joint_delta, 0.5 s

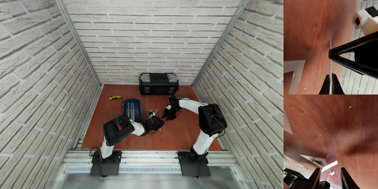R joints 16 109 69 -54 -26 30, 286 -150 41, -19 40 -90, -30 -89 -34, 33. L joints -59 114 48 36 3 -88, 246 -123 52, 40 -77 -50, 23 -44 87, 5. Camera -48 65 799, 63 0 -78, 0 -100 1

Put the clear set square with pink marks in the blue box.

R498500500500498500497 L501500500500500498495
